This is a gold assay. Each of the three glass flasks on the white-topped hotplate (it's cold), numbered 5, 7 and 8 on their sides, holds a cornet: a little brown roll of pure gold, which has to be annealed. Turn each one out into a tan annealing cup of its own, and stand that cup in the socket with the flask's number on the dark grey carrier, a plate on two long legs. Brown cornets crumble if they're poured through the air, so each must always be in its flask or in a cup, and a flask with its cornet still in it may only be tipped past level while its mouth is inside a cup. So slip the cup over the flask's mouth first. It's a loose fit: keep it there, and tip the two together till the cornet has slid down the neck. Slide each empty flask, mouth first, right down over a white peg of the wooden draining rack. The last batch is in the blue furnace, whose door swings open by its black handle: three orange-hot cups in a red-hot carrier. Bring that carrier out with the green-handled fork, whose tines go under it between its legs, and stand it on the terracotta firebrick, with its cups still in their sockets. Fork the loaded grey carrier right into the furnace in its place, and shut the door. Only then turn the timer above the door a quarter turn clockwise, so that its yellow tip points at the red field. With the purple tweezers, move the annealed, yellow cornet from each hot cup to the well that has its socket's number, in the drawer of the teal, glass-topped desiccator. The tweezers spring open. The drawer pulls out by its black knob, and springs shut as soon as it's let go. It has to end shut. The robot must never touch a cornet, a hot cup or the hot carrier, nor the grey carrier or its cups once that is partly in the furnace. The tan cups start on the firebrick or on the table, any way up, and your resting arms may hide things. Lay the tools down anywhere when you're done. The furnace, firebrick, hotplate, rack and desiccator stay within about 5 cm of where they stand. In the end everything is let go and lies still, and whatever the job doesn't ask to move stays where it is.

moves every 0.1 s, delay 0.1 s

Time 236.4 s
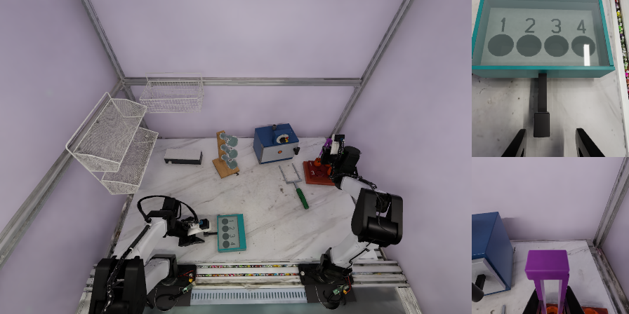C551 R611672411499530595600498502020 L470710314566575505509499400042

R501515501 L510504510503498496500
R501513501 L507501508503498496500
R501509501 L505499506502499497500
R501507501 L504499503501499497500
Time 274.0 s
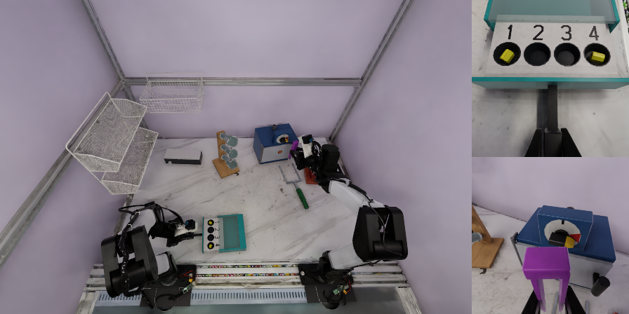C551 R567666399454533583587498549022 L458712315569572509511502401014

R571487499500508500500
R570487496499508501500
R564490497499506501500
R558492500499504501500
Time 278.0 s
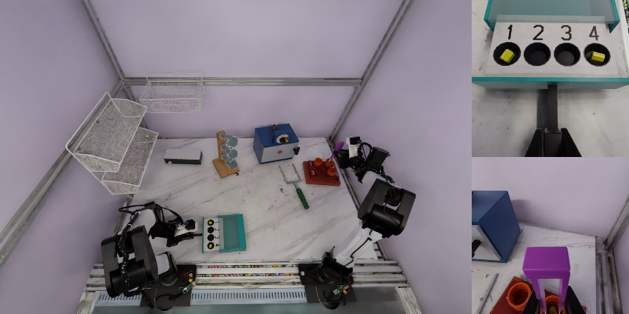C551 R625678409470536588595500532022 L458712315569572509511502401014

R500506503
R500504503503499499500
R500505503503499499500
R500505503
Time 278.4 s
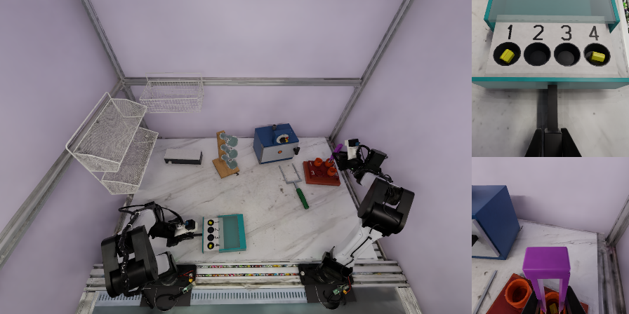C551 R625681409470536588595500532022 L458712315569572509511502401014

R500505503
R500504503
R500503502
R500501502
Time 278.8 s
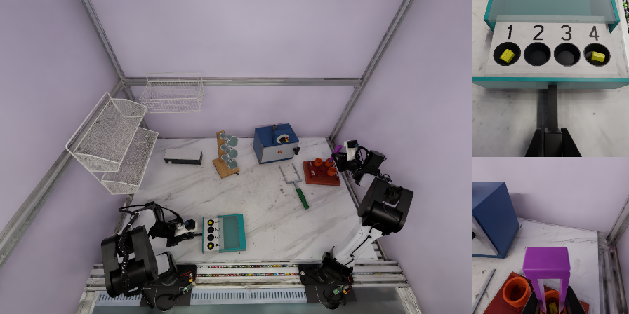C551 R625683409470536588595500532022 L458712315569572509511502401014

R500500502
R500499502
R500500502
R500500502
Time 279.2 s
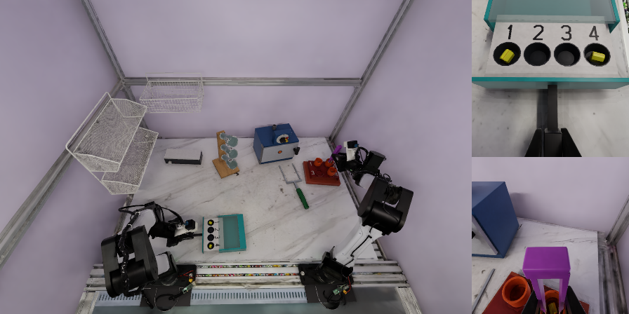C551 R625683409470535589595500532022 L458712315569572509511502401014

R499500502
hold
hold
hold
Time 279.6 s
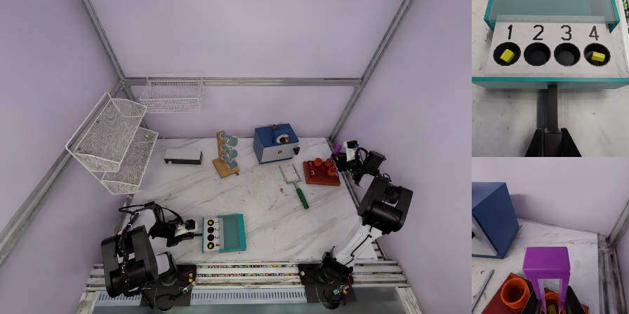C551 R625683409469534589594499533022 L458712315569572509511502401014

hold
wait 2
R500501500499500500492
R500501500499500500492
hold
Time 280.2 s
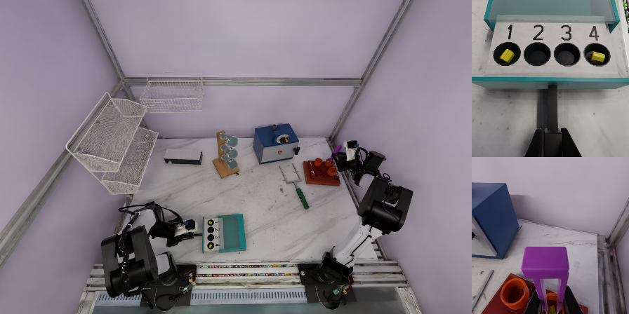C551 R625683409469534589594499533017 L458712315569572509511502401014

hold
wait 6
R500497500
R500494500
R500484501
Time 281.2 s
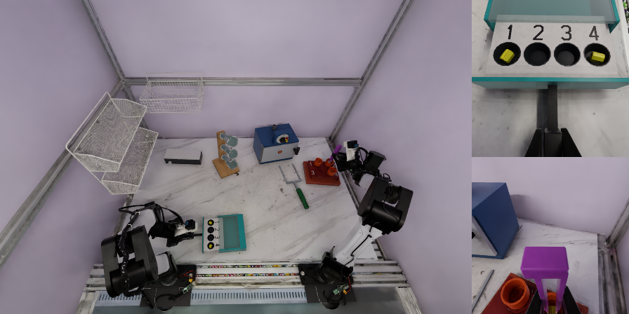C551 R625683409469534589594499533016 L458712315569572509511502401014

R501475501
R500465501
R500455500503500498500
R491451499505499497500
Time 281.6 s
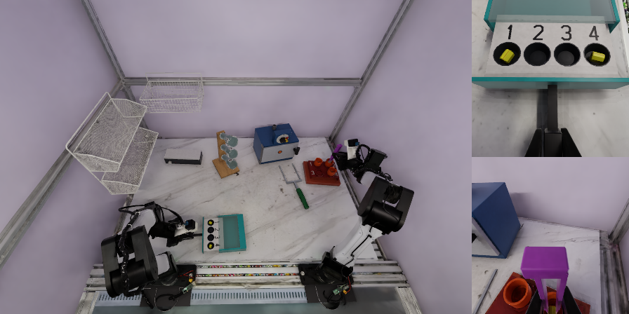C551 R625682409468538587594503533016 L458712315569572509511502401014

R483450499506498496500
R465459498505496496500
R451468499504494497500
R438477497504492497500
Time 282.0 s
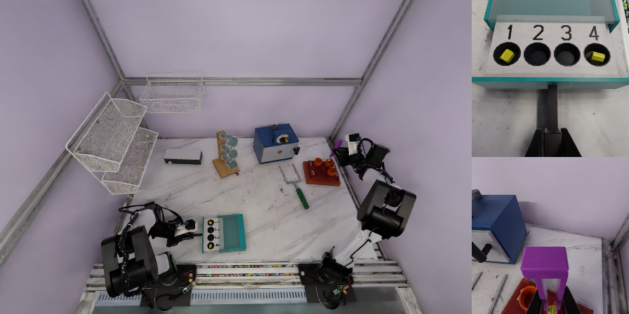C551 R619673409466537586593502536016 L458712315569572509511502401014

R433487492503493497500
R434493488502494498500
R436492488503494498500
R438487489505494498500
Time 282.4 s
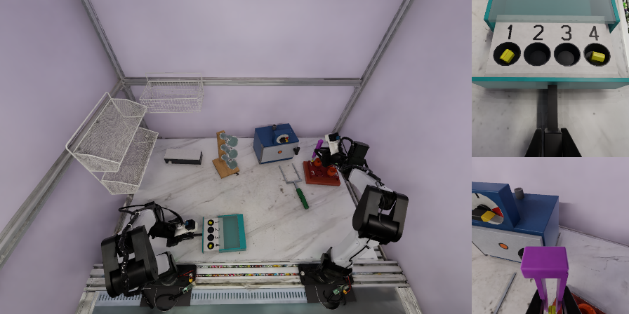C551 R596673406455540580587502548016 L458712315569572509511502401014

R438485489507495498500
R437485488507495498500
R436486487508495498500
R436485487508494499500
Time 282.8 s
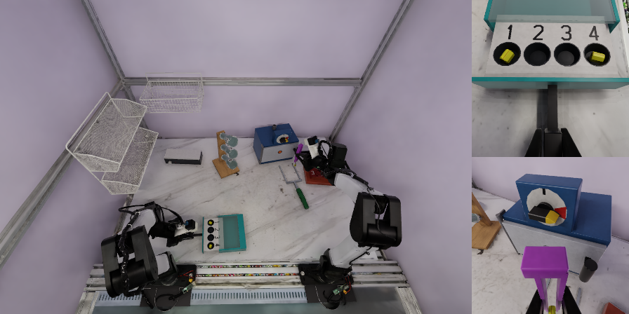C551 R572675400446542573581502559016 L458712315569572509511502401014

R437485486508494500500
R436483485509494500500
R435482483509495501500
R435481479509495502500
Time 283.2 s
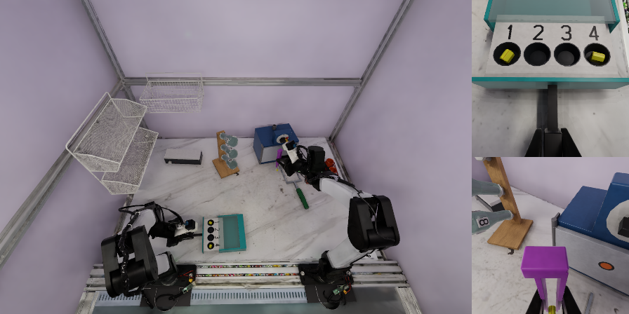C551 R548677393437543565572500569016 L458712315569572509511502401014

R436480476509495503500
R439480472509495504500
R440479469509495505500
R442478465509495506500
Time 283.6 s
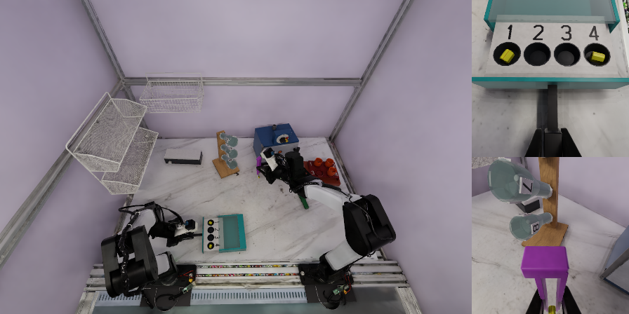C551 R527678384431543558564499577016 L458712315569572509511502401014

R443476462509495507500
R446475458509495508500
R449474456508496508500
R453474453508496509500
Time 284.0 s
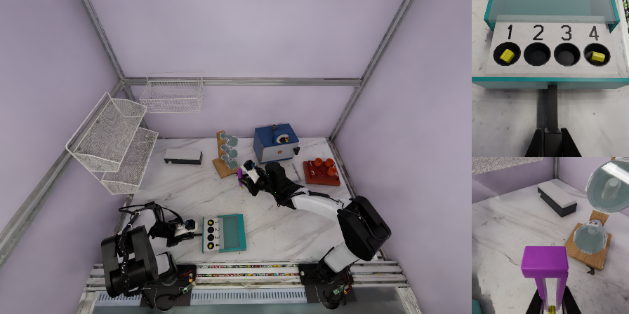C551 R506680368423543548552499585016 L458712315569572509511502401014

R455473450507496510500
R459473447507495511500
R461472445506495512500
R466472444505496513500
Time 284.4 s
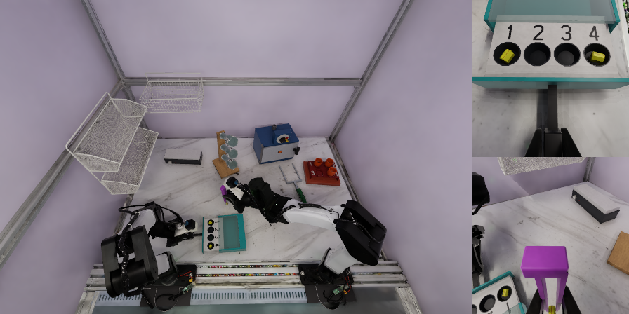C551 R488681345417542537540498592016 L458712315569572509511502401014

R469472444505496513500
R477477453504498513500
R482482464503499513500
R490492483503503513500
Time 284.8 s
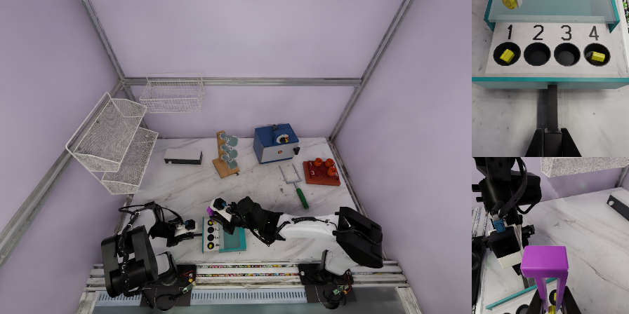C551 R477681323412539527528498596016 L458712315569572509511502401014

R494502495503504512500
R497506502502505510500
R499502504502504510500
R498488504503504511500
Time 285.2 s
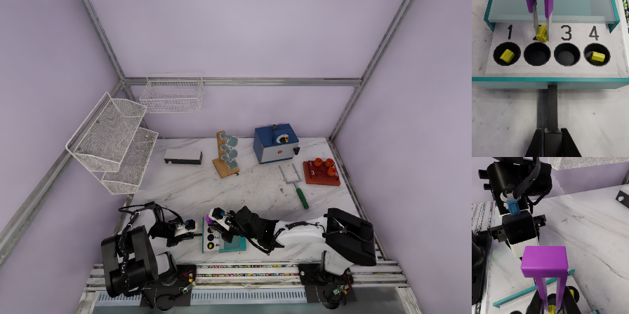C551 R476688319412539526528498596016 L458712315569572509511502401014

R496480504503503512500
R496478504503503511500
R497481503502503509500
R498483503502503508500
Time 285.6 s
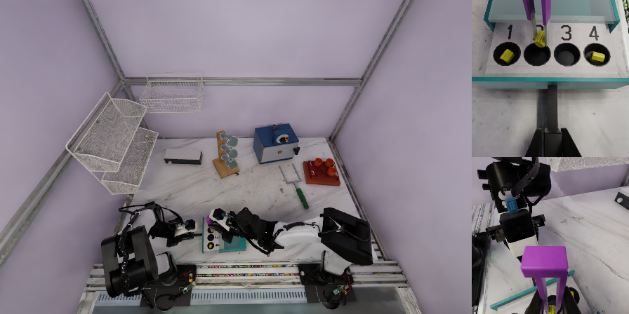C551 R476688319411536527528498596016 L458712315569572509511502401014

R498484503501503508500
R499485502501503507500
R499487501501502506500
R499490501501501505500
